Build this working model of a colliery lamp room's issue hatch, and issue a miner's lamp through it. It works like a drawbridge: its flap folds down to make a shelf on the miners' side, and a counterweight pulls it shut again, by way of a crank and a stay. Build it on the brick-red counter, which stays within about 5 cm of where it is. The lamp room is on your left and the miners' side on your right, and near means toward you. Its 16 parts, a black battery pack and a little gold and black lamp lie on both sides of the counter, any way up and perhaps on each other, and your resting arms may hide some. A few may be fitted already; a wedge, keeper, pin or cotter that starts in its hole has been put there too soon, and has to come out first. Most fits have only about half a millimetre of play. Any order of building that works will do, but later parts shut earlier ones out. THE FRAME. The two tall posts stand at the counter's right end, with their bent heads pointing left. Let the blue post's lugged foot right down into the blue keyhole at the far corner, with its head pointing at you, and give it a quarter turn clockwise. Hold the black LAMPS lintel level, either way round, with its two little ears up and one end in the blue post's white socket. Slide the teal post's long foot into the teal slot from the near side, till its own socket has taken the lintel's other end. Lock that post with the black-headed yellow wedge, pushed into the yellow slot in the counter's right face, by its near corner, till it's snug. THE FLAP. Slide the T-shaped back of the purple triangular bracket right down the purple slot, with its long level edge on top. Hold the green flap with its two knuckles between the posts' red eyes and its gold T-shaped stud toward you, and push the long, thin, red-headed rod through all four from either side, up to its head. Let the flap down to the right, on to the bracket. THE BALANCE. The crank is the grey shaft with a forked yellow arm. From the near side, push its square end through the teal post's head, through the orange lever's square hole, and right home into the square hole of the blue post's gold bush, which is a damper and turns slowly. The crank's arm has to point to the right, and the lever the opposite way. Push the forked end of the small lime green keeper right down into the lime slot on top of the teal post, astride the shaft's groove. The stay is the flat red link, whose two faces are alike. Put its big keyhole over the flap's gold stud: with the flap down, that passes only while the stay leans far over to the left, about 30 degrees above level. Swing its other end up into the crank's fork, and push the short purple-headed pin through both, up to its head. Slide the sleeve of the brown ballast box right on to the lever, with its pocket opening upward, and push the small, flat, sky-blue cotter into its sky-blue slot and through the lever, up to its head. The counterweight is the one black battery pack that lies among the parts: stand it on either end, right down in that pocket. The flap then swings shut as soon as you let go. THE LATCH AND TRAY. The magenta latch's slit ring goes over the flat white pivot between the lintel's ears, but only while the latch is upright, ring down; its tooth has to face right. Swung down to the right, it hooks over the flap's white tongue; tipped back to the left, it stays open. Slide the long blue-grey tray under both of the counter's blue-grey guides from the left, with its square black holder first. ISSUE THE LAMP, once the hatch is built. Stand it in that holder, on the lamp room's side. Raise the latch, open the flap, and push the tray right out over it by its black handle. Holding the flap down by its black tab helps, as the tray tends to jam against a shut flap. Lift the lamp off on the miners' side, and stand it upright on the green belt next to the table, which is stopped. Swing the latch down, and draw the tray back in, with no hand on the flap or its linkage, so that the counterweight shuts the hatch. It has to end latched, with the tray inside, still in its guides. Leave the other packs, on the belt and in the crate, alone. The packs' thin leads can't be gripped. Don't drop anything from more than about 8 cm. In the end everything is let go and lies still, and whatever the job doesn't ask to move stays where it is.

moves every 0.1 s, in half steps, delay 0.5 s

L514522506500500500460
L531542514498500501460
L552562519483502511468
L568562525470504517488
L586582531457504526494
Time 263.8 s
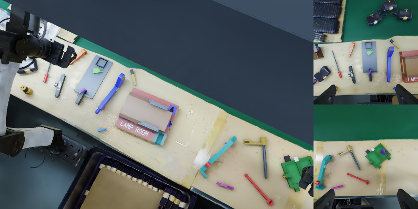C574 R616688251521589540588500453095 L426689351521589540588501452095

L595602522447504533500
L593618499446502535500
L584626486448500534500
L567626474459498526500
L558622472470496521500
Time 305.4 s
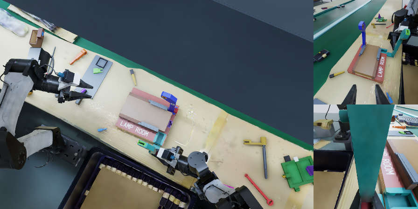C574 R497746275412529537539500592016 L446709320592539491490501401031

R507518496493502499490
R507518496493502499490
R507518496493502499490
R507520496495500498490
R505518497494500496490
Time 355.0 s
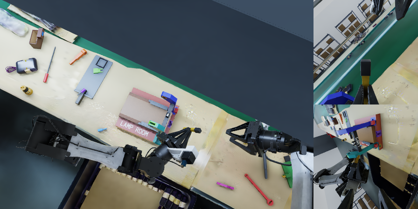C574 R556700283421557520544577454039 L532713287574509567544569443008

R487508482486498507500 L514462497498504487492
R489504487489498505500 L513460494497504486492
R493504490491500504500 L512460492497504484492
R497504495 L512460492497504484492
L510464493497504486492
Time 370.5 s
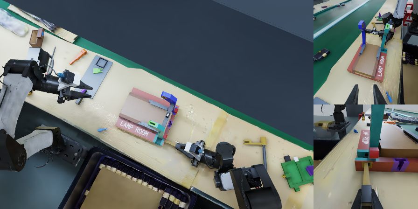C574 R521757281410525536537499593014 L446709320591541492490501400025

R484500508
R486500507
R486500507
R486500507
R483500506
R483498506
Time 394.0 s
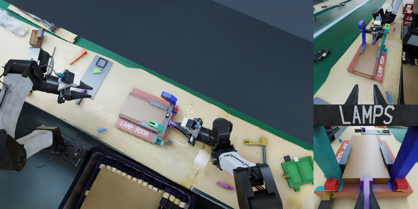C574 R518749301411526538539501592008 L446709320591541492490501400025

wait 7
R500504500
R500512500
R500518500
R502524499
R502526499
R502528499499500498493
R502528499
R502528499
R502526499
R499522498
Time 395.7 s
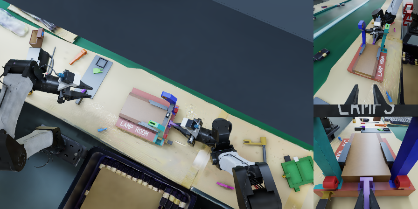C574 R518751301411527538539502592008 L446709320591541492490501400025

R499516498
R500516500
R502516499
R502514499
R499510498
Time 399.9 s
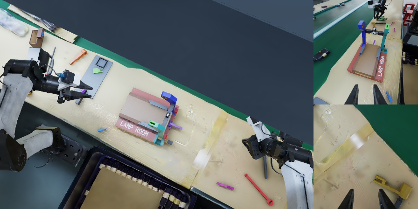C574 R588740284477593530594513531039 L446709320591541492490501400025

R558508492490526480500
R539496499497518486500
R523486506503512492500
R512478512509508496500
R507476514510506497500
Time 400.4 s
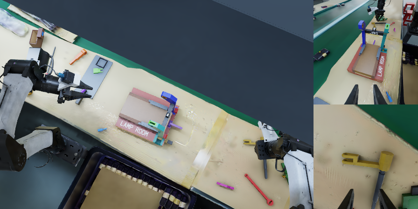C574 R602751276499600506600501505039 L446709320591541492490501400025

R506478513510506497500
R504478513510506497500
R504478513508504498500
R503480512508502498500
R503482510506502499500
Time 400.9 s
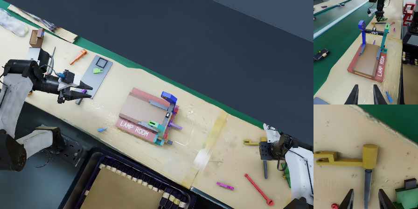C574 R607753275504600501600496500039 L446709320591541492490501400025

R499488503
R499492503
R498494501
hold
hold
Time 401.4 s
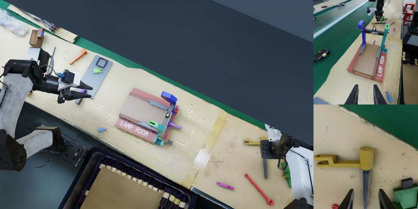C574 R607751276505600503600495498039 L446709320591541492490501400025

hold
R500512500501498502500
R500522500502500504500
R500534500
R497544499
R494548496
R495550498498498505500
R495550498495498504500
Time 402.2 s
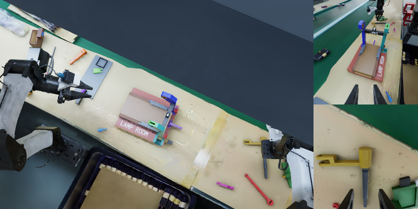C574 R608750276505600504600495497039 L446709320591541492490501400025

R496552495495498504500
R494550492494498505500
R493548490494498505500
R492542493494498505500
R491538491494498505500
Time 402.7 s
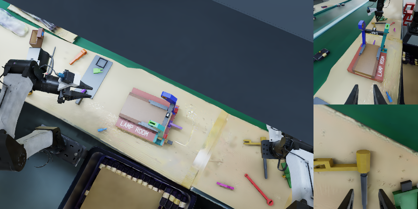C574 R608753277506600507600494496039 L446709320591541492490501400025

R490536489492498506500
R492534488492498506500
R490534489492496506500
R490534489492496506500
R492530488494498505500
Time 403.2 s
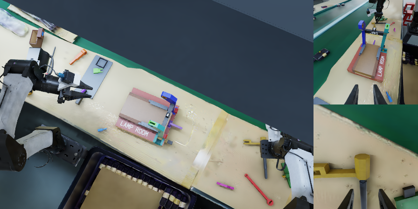C574 R609756278506600507600494496039 L446709320591541492490501400025

R494518492
R499506498
hold
hold
hold
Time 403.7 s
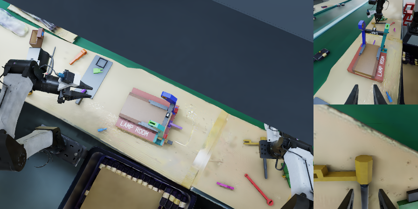C574 R608759276504600504600496496039 L446709320591541492490501400025

hold
R500500500500500500461
R500500500500500500461
R500500500500500500482
R500500500500500500489
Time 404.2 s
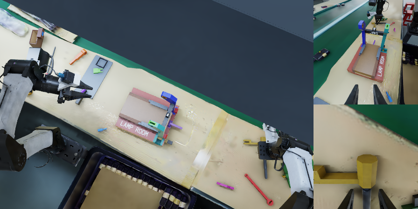C574 R608760276503600504600497497039 L446709320591541492490501400025

R500500500500500500489
R500500500500500500489
hold
hold
hold
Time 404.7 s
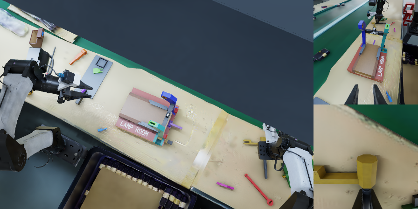C574 R608760276503600504600497497012 L446709320591541492490501400025

hold
R498474501 L509480478
R498448501 L519460453
R478426506502500508490 L533436422500500500512
R460410513503502514490 L540424405498498501512
R426392516503506525490 L547426404494494501507
R397380517503510534490 L551432413489490501500
R366372517502514546490 L558442432487482502500
R347368515500518555490 L567454450485474501500
R336372511497520562490 L587472464488466499500
R328376508495522567490 L605482473496456495500
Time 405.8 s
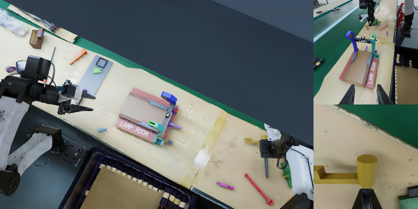C574 R605752278498600503600502496012 L452698301590541487483506402036

R334394506494522565490 L611492499522446489500
R344410505493520563490 L615498522545436487500
R367426505493518554490 L617504539565434484500
R385434510497516548490 L614504542575436481500
R404442513500514540490 L614502542579442479500
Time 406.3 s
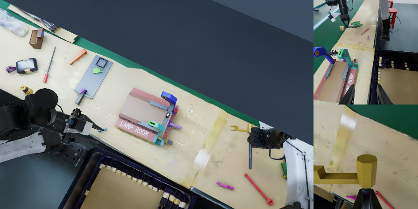C574 R580731285469595507595531491012 L462693275585546473469501405036

R418448515501514535490 L614500538583450478500
R444456512503510525490 L619496533583456475500
R463464507504506518490 L624488526583462475500
R479468502505504511490 L634478524581466474500
R484472499506502508490 L643472519579468475500
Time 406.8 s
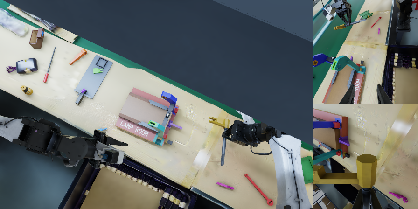C574 R557723287443582506580557480012 L482704270583555508485536408036

R486474498505500506490 L648460517576470474500
R486474498505500506490 L648458517574470475500
R488476497507500505490 L622450518562472476500
R490478498506500504490 L595444521549474476500
R495484498 L563440520536478478500
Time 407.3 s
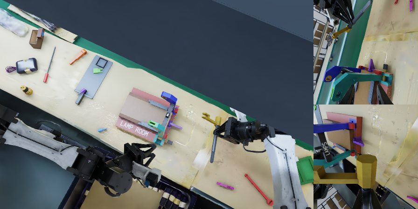C574 R551720289437577508574563476012 L505719272578543547492580440036

R497496499 L551442517527480478500
R500504500 L542454517520482481500
R500506500 L535466516517482485500
R501506502 L533470517514484487500
R501506502 L532474516512484488500
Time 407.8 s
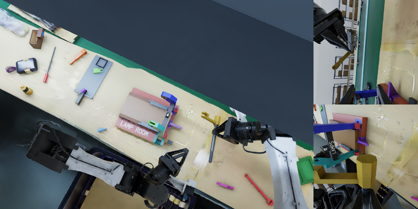C574 R550717288435575511572566477012 L529721272575519563497597475036

R503506501 L538478515509486487500
R502506499 L542480513507486488500
R502506499 L527482514505488488500
R502506499 L511484514501488488500
L499484516499490489500
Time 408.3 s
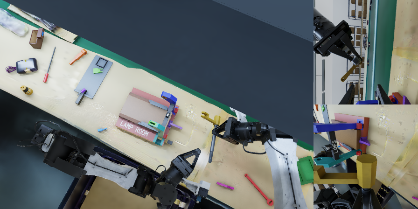C574 R550716288435575511572566478012 L538718272573509568500599488036

L498484514498490487500
L498484514497490488500
L498486514496490487500
L499488512497492488500
L498494510497494490500
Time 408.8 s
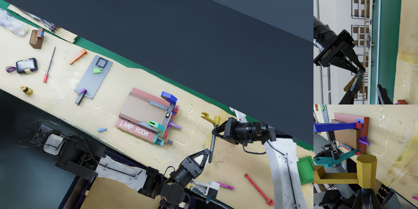C574 R549717288434575511572566477012 L543717272572505569500600493036

L498496505497496495500
L500498500
hold
hold
hold
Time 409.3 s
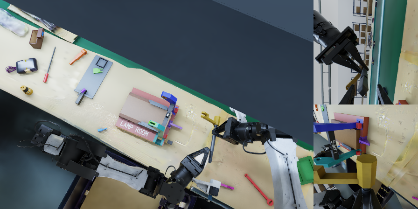C574 R549717288434575511572566477012 L543716274570503572505600492036

L499504498
L499504498
L501504497
L499504498
L499504498
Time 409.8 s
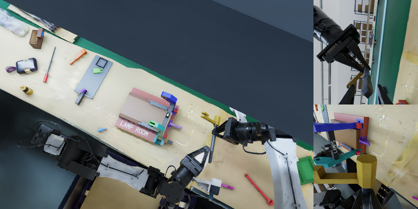C574 R549717288434575511572566477012 L543715274569502573506599491036

hold
hold
hold
hold
L507502505
L514502511502500504500
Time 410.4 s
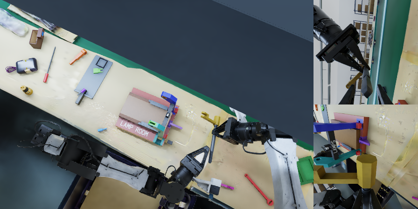C574 R549717288434575511572566477012 L543715274569502573506599491036

L520502519
L527500527
L527500527
L525498523
L523498515
L522498514
L519498511
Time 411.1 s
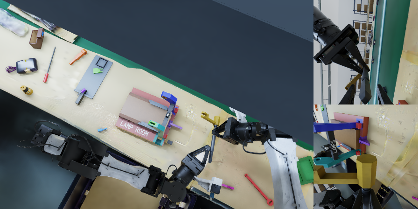C574 R549717288434575510572566477012 L545716276568503573505599491036

L514500511
L511498508
L509498505
L508496503
L506496504
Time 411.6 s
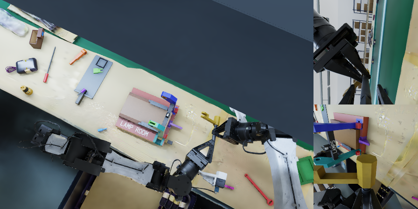C574 R550717288435575510572566477012 L548716279568503573505599491036

L506498504
L504498505
L504498503
hold
hold
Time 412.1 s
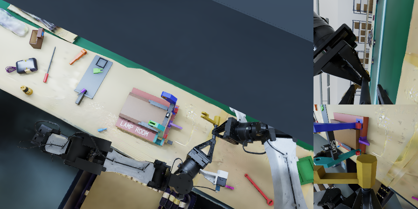C574 R550717288435575510572566477012 L549716280568503573505599491036

hold
hold
hold
L500500500501500497476
L500500500501500497476
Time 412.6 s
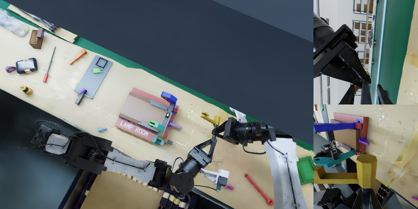C574 R550717288435575510572566477012 L549716280568503573505600492036

L500500500499500498487
hold
hold
hold
L498500501499500498487
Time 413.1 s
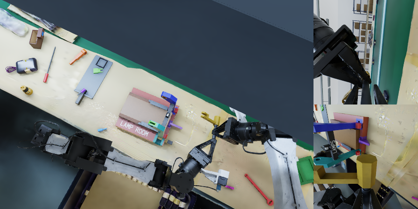C574 R550717288435575510572566478012 L550716280568503573504600492013

L500498500499500498487
L498498501499500498489
L498498501499500498489
L498498501499500498489
hold
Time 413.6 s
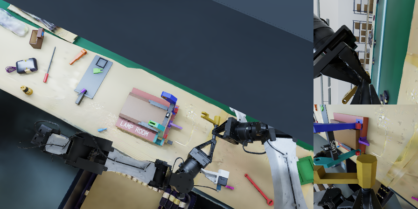C574 R550717288435575511572566478012 L550716280569503573504600492012

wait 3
R500500500500500500518
R500500500500500500518
R507494501500500500515
R513488498
R520478499
R525470501
R531458500
R535454494
